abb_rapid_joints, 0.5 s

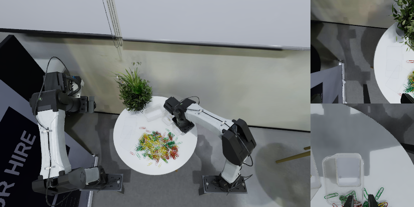R joints 41 105 81 -67 12 93, 271 -116 86, 12 -17 -98, -78 -63 1, 18. L joints 13 76 99 -85 7 10, 271 352 306, 47 -1 -88, 1 -100 2, 92. Camera -106 18 924, 53 3 -84, 2 -100 -2
T_ROB_R: MoveAbsJ [41.3,105.1,80.8,-66.9,11.9,92.8], vmax, fine, tool0;
T_ROB_R: g_MoveTo 18.4;
T_ROB_L: MoveAbsJ [12.8,76.4,98.7,-84.8,6.7,10.3], vmax, fine, tool0;
T_ROB_L: g_MoveTo 92.2;

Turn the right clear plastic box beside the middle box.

T_ROB_R: MoveAbsJ [40.9,106.5,76.8,-63.7,11.8,92.9], vmax, fine, tool0;
T_ROB_R: g_MoveTo 28.3;
